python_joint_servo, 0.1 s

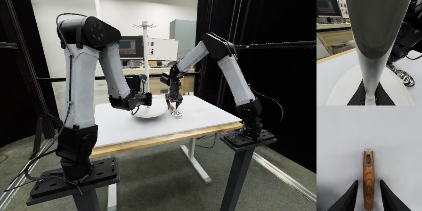R joints 25 123 85 -41 9 34, 413 -147 16, 24 -5 -97, -18 -98 1, 49. L joints -40 106 32 62 -3 -1, 358 26 120, 79 -58 -20, -59 -81 0, 18. Camera -326 180 341, 89 -27 -36, -30 -96 0
right.servo_j([0.432, 2.149, 1.490, -0.711, 0.153, 0.593])
right.gripper.move(0.049)
left.servo_j([-0.691, 1.857, 0.561, 1.090, -0.055, -0.017])
left.gripper.move(0.018)

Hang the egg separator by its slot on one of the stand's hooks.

right.gripper.move(0.046)
left.servo_j([-0.690, 1.862, 0.563, 1.083, -0.056, -0.016])
left.gripper.move(0.000)
